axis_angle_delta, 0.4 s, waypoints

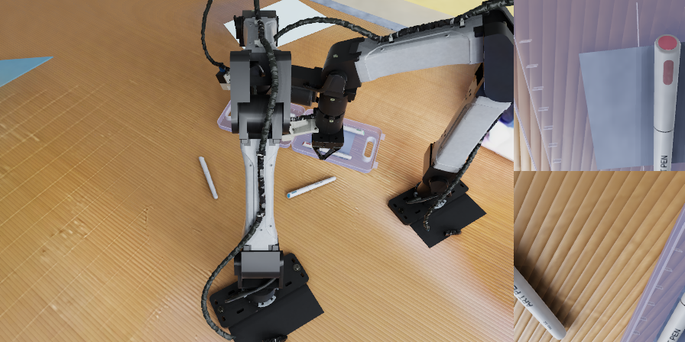R 197 -47 78, -1 -3 -100, 83 -55 1, 37. L 390 22 73, 1 0 -100, 55 -84 1, 36. Camera -178 332 720, 50 -27 -82, -47 -88 0

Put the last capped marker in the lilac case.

right position: -4.4 5.5 -1.8; rotation: 0.02 -0.01 1.00 28.2
left position: -6.3 15.8 0.9; rotation: 0.01 0.04 -1.00 29.2; gripper: 3.7
